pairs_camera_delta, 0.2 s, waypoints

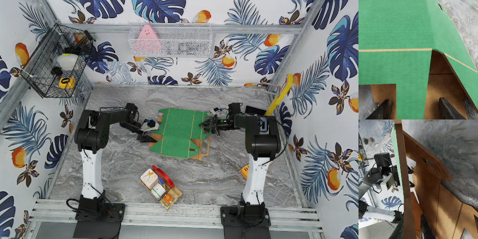R 117 35 985, -94 8 34, 31 63 72, 18. L -125 88 1014, 83 42 37, -16 82 -55, 61. Camera 903, -1 -56 -83

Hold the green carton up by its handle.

R: position x=+2 y=-14 z=-5 rotation rx=+3.2 ry=+1.0 rz=-0.1 grip=-18 | L: position x=+2 y=+11 z=+10 rotation rx=-0.9 ry=-0.8 rz=+0.7 grip=+1
